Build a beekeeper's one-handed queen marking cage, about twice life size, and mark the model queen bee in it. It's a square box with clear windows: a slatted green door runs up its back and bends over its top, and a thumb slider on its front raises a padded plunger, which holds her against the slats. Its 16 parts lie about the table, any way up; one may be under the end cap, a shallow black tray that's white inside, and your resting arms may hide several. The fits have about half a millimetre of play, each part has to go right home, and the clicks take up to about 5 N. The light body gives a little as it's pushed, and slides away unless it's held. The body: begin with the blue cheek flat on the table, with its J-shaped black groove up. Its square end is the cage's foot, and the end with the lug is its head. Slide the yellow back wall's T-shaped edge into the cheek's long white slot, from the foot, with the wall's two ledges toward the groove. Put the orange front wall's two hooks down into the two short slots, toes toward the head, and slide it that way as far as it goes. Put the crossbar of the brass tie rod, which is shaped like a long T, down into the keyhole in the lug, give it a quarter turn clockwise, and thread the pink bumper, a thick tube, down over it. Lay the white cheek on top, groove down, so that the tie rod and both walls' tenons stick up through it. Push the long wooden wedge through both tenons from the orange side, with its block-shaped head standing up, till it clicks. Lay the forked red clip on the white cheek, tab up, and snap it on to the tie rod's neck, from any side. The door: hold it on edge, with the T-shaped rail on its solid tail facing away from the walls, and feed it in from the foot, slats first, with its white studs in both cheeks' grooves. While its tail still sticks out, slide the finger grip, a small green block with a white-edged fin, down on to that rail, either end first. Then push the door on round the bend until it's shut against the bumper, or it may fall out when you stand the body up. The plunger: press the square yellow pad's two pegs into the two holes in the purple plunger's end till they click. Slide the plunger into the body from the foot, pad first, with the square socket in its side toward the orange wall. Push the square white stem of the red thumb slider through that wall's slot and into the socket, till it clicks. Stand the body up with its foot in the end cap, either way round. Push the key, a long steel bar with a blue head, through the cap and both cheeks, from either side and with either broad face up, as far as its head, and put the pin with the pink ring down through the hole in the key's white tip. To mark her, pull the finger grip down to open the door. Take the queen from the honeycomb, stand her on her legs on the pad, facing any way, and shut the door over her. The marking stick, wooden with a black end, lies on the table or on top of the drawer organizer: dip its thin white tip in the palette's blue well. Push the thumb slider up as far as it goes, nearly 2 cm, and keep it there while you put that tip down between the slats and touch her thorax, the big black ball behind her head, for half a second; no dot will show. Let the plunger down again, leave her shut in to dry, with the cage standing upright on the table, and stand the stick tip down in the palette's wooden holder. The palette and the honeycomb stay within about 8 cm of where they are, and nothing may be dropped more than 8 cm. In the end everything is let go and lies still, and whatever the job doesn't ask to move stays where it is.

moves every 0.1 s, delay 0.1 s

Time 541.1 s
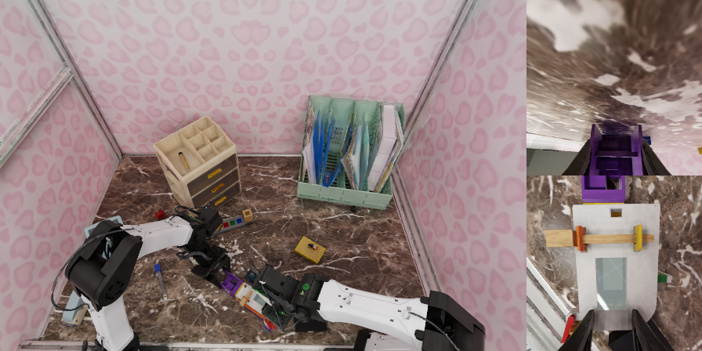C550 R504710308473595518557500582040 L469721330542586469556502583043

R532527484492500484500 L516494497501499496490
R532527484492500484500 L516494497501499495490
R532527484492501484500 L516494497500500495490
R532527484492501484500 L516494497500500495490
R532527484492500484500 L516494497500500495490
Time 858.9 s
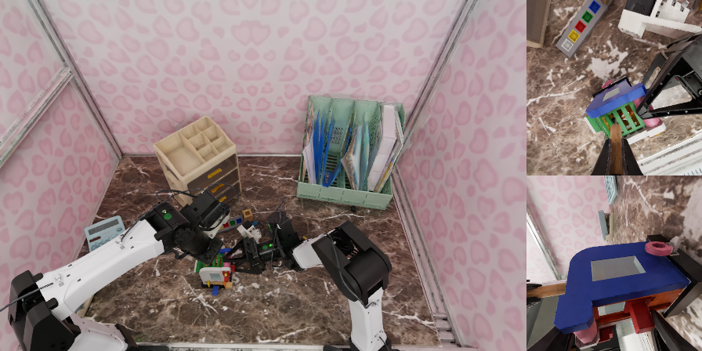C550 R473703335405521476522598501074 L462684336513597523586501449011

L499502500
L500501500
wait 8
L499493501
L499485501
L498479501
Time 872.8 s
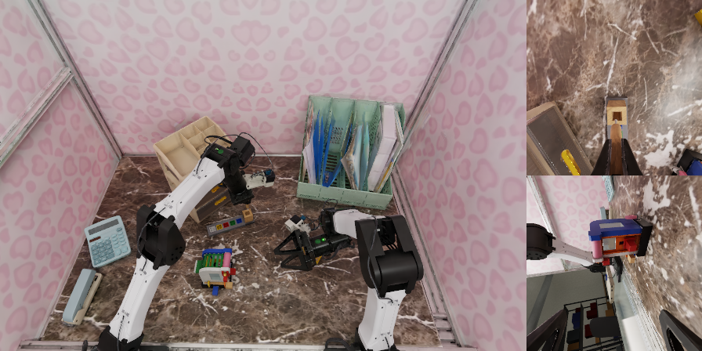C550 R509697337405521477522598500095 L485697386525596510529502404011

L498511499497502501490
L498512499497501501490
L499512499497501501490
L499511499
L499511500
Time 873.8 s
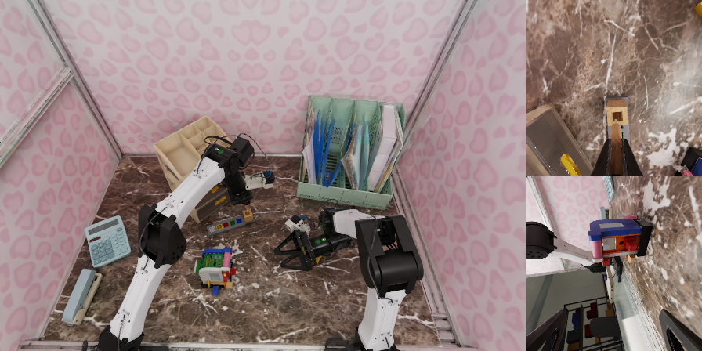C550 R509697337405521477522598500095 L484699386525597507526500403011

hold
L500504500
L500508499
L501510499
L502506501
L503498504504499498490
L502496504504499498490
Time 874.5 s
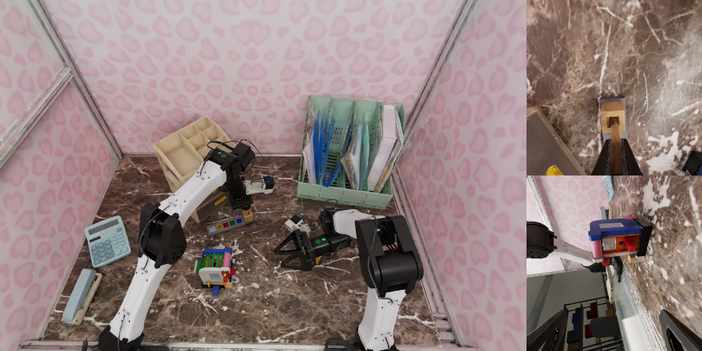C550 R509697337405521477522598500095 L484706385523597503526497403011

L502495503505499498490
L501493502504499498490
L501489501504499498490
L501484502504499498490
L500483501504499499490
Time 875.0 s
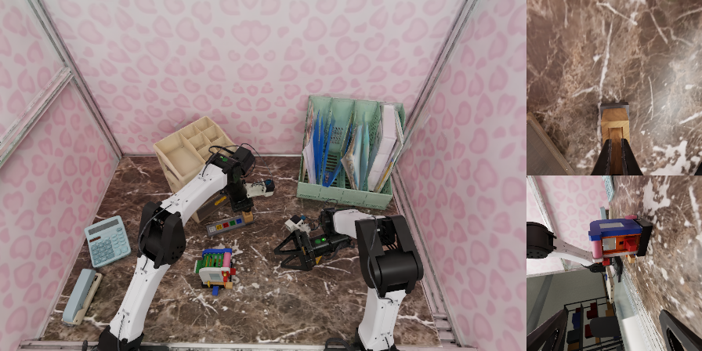C550 R509697337405521477522598500095 L484710386524597504526498403011

L500482501504499499490
L500482501504499499490
L500482501504499499490
L500484501503499499490
L500488501
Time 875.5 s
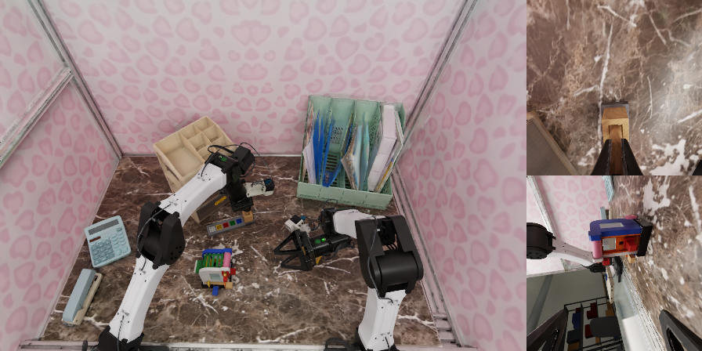C550 R509697337405521477522598500095 L484708386525597505526499403011

L500496500
hold
hold
hold
hold
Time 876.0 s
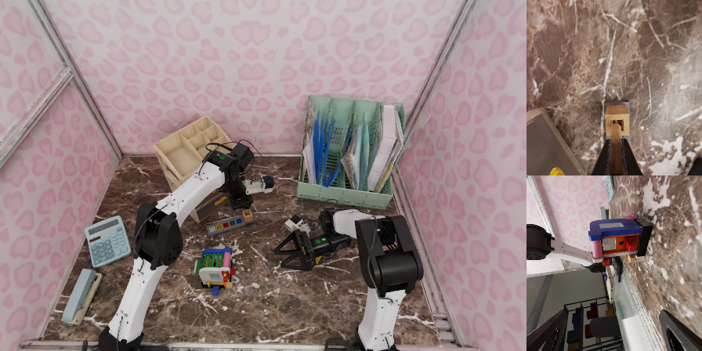C550 R509697337405521477522598500095 L484705386525596507527500404011

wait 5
L501502499
L503503498500501500490
L502505499
L501507499
L502508500
L502507502
L502506502
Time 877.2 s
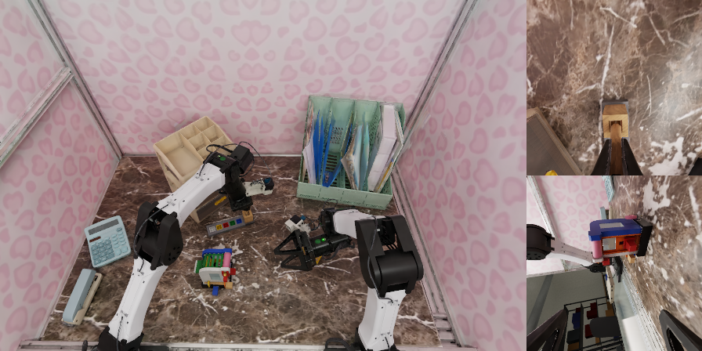C550 R509697337405521477522598500095 L484707386525597506527499404011

L502508501
L501509501
L501509501
L501506501
L501503501
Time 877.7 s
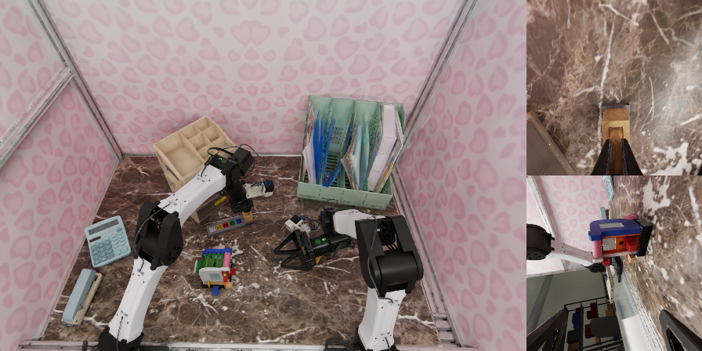C550 R509697337405521477522598500095 L484710386525597506527499404011

hold
hold
hold
L500499502
L499498503
L499498502501500500518
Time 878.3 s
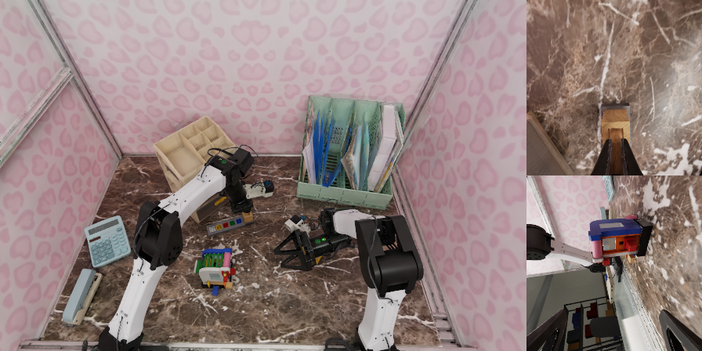C550 R509697337405521477522598500095 L484710386525597506527500404011

L500498502501500500518
L500498502501500500515
L500498502
L500498502
L501498501
L501498501
L500498501
L500498501
L501498501
L501498501
L501498501
L500498501
L500498501
L500498501
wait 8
L495480499
L490461497
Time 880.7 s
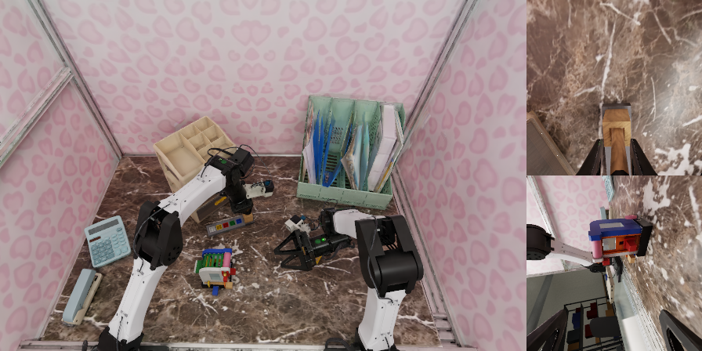C550 R509697337405521477522598500095 L484710386525597507527500404027

L481447488502501500500
L472443478503501502500
L462449465505503504500
L459459459507504506500
L458467457508505508523
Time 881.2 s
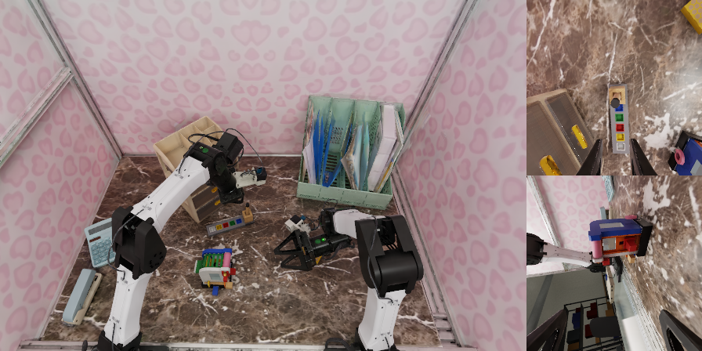C550 R509697337405521477522598500095 L477686380527595516526509404027

L460468464511505507523
L462468468513505507512
L461468467513505507500
L461467467513505507500
L461467467512505507500
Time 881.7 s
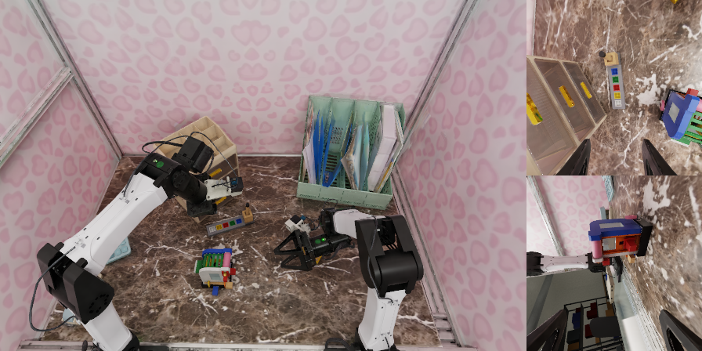C550 R509697337405521477522598500095 L462667363524592532519528406050

L463478470509504508500
L465489471506504508500
L472502477502504509500
L473519479500504508500
L473532480499505507500
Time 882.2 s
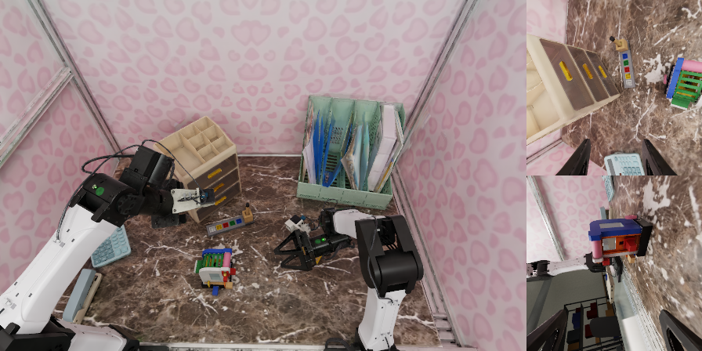C550 R509697337405521477522598500095 L449652351523585547513545412050

L477534486498504506500
L483534492500505504500
L488537496500506502500
L487546494499506501500
L493534497499506500500
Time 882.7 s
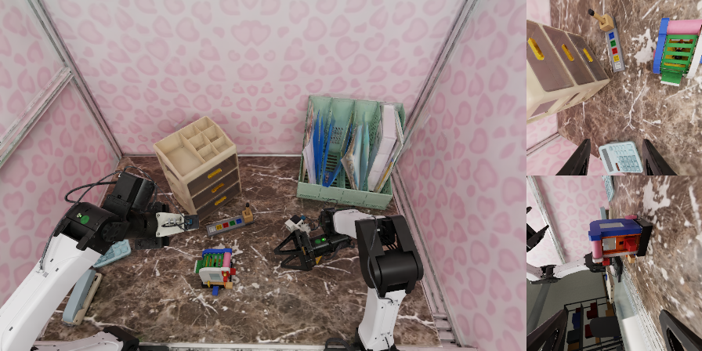C550 R509697337405521477522598500095 L438664343519587546506546411050

L494533498500507499500
L493535497500507499500
L488545492499507500500
L493534494499506500500
L494533495499507499500
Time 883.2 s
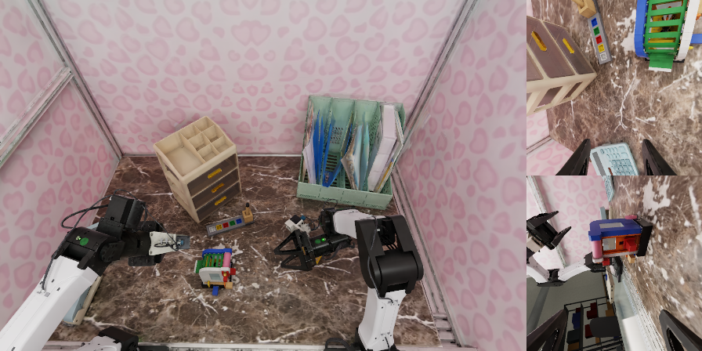C550 R509697337405521477522598500095 L432677338520587545502546411050

L493536495499507498500
L488545491498507499500
L494535493498507499500
L498532494497508496500
L499533495495509492500
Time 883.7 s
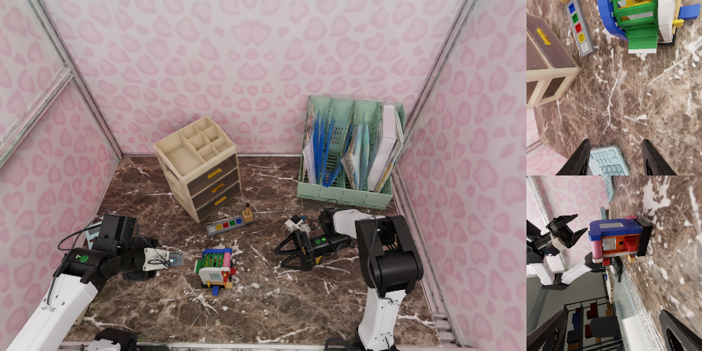C550 R509697337405521477522598500095 L426689335521587545497546411050

L504533495490508487500
L513527496487509482500
L523518499485510478500
L525515499483509476500
L527509500483507475500
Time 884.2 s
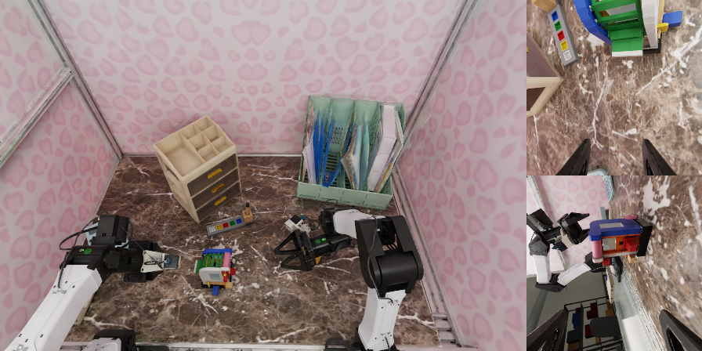C550 R509697337405521477522598500095 L426698335536588532498535406050

L527504499484506474500
L527504497482506473500
L526505495480505472500
L526504494479505472500
L526503493479505472500
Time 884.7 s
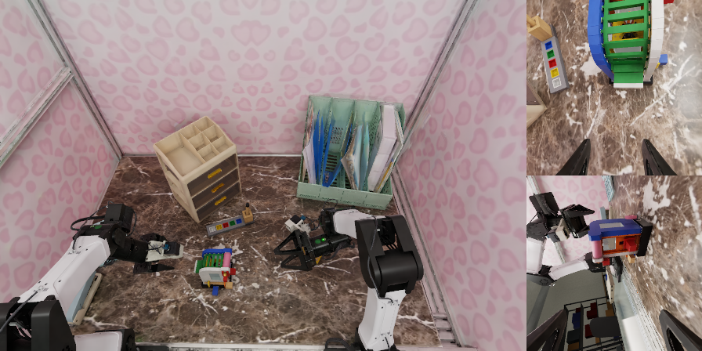C550 R509697337405521477522598500095 L433700338559580514499517402050

L524503492484504477500
L521503491488502483500
L518503490491501488500
L516505490491500490500
L516509490491500492500
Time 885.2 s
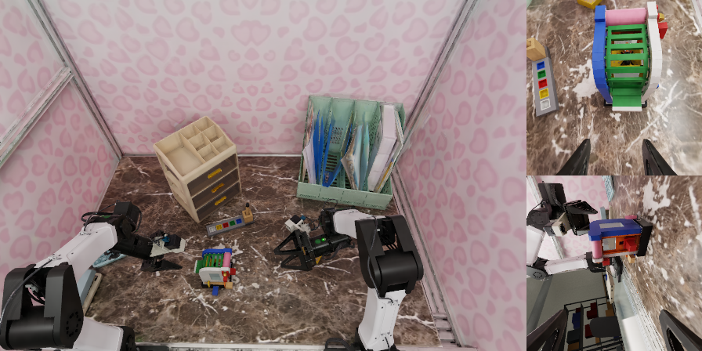C550 R509697337405521477522598500095 L439701338572569503497508400050

L515512489490500492500
L514513489489500492500
L511512490490499493500
L509510490490499494500
L508508489491499494500
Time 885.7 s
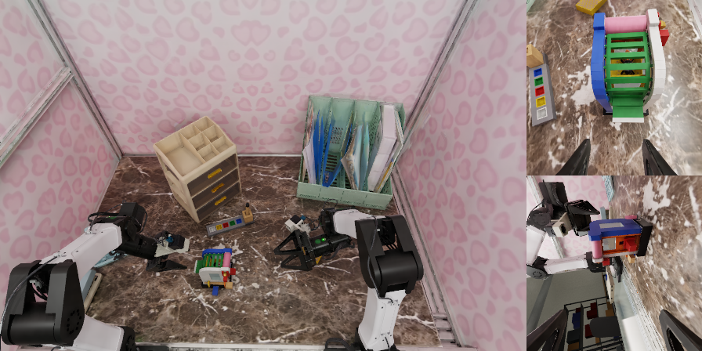C550 R509697337405521477522598500095 L442702339574567502496507400050

L507507489491499495500
L506507488491500495500
L506507488490500495500
L505506489491500495500
L504504491493500497500
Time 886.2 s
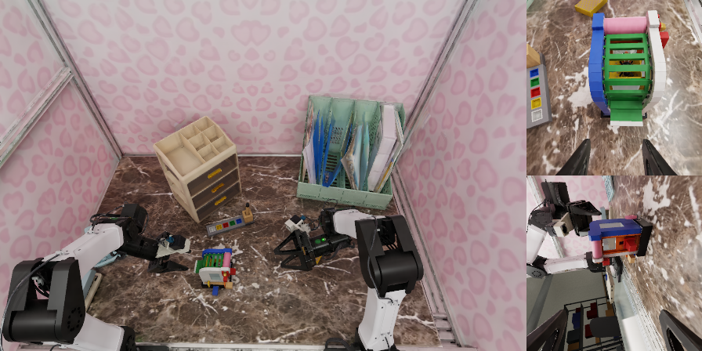C550 R509697337405521477522598500095 L443703338575566500497504400050

L503501493496500498500
L501500496
hold
hold
hold
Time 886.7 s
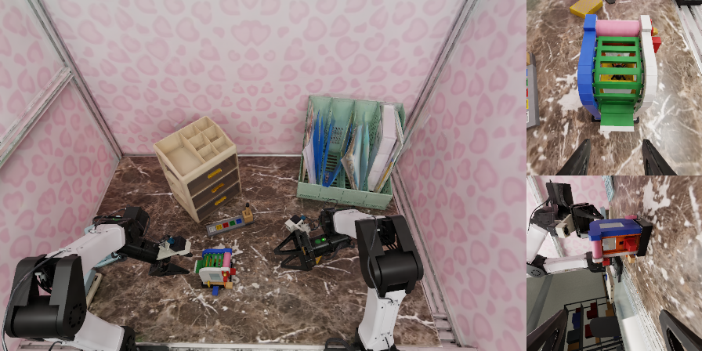C550 R509697337405521477522598500095 L444704336577564497497499400050

hold
hold
L504504500
L508507500501499501500
L509507501
L508505505503498501500
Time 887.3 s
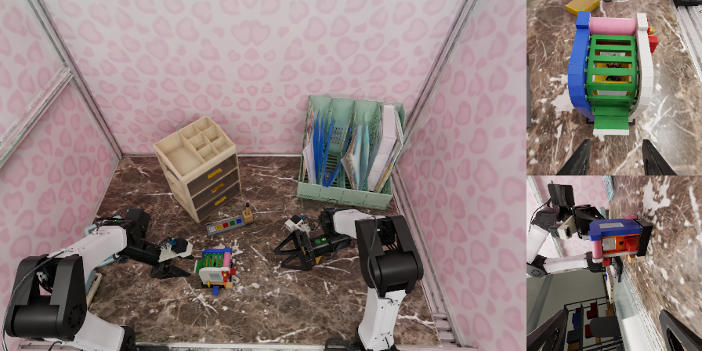C550 R509697337405521477522598500095 L445706334577564495497496400050

L507503509505498501500
L506503509505499501500
L506502509506499501500
L507503508505500501500
L508504507505500501500
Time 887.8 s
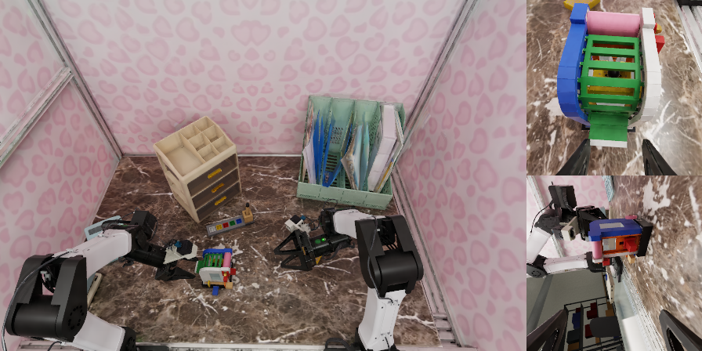C550 R509697337405521477522598500095 L448708334577564496498496400050

L506502506505500501500
L504502505504500501500
L502500505504500501500
L502499505504500501500
L502499505504501501500
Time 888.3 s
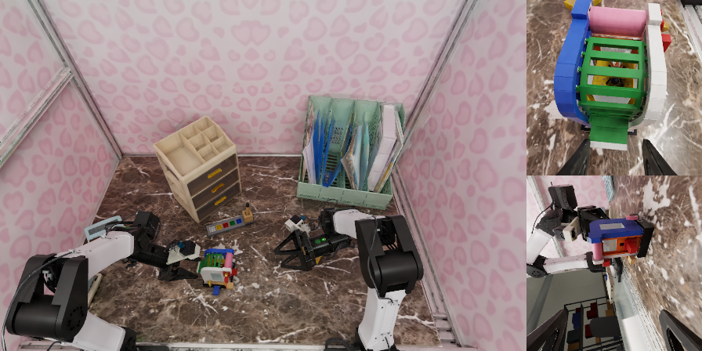C550 R509697337405521477522598500095 L449709334577564497499496400050

L501499505504501501500
L501499504504501501500
L500499503503500501500
L500499503
L500499502
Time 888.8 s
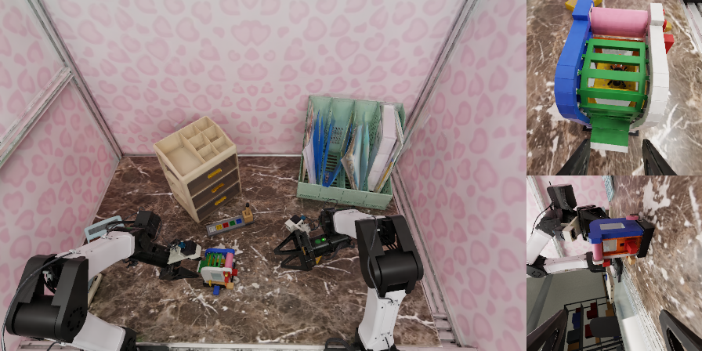C550 R509697337405521477522598500095 L450709335577564498498499400050

L498500501
L498501500
L498501500
L498501500
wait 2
L499500500500500500472
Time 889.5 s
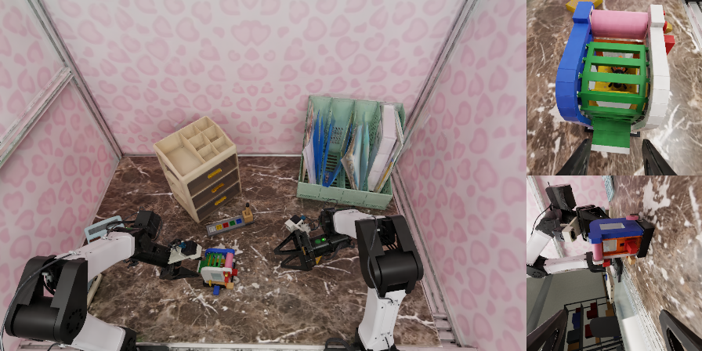C550 R509697337405521477522598500095 L450709335577564498498500400050

L500500500500500500472
L500500500500500500485
hold
hold
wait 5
L500500500500500500528
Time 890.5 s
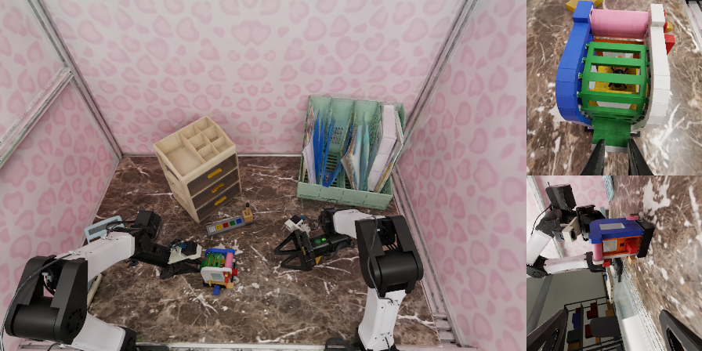C550 R509697337405521477522598500095 L450709335577564498498500400023

L500500500500500500528
L500500500500500500515
hold
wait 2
L493495500
L486490501
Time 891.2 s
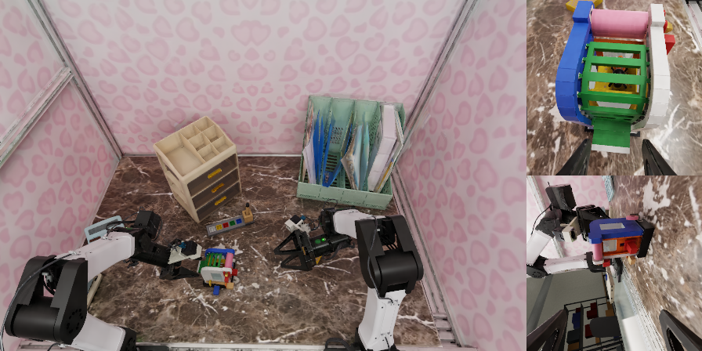C550 R509697337405521477522598500095 L450709335577564498498500400050

L482486501499501499500
L481482502
L489486499500503499500
L496493495499503499500
L500497494498503499500
